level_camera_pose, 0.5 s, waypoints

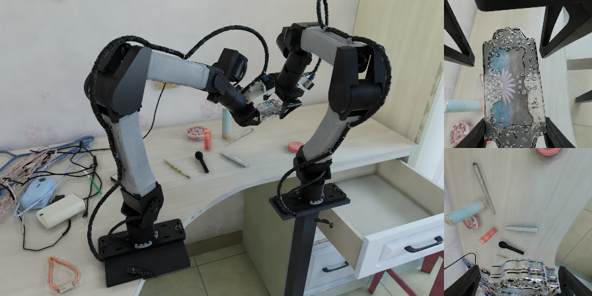R 158 402 941, -28 92 27, 50 38 -78, 82. L 88 413 901, 53 65 54, 39 38 -84, 57. Camera 605, 0 50 86, 100 0 0
R539600485472592527550538422082 L522603475553565554539538416057

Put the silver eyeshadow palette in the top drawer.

R540601485473593525551536422045 L522603475552565555540538416045
